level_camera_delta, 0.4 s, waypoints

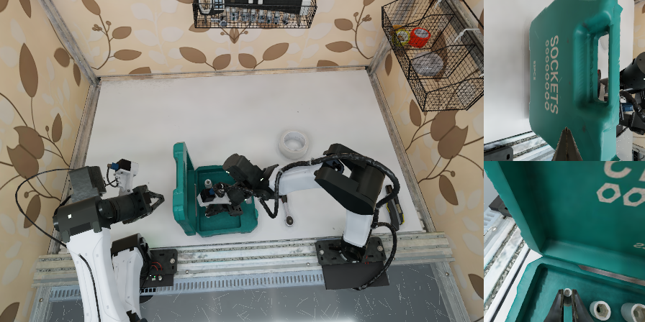R -94 859 299, -76 56 -32, -37 2 93, 8. L -209 717 287, 55 68 48, 75 -66 8, 0. Camera 917, 0 87 49, 100 0 0

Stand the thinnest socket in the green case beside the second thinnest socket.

R496523497500501500495 L500500500500500500500
